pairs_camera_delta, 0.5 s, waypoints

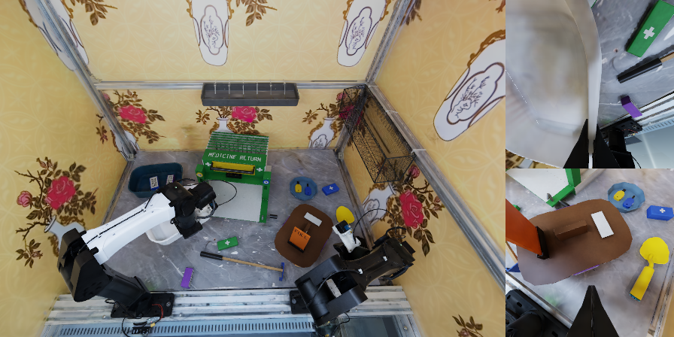R 300 280 778, -36 5 93, 84 -41 34, 0. L -234 214 781, -20 53 82, 59 73 -33, 4. Camera 895, 1 -64 -77

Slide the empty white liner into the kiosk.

R: position x=+0 y=+0 z=+0 | L: position x=+116 y=-11 z=+44 rotation rx=+0.8 ry=+26.8 rz=+30.3 grip=-4
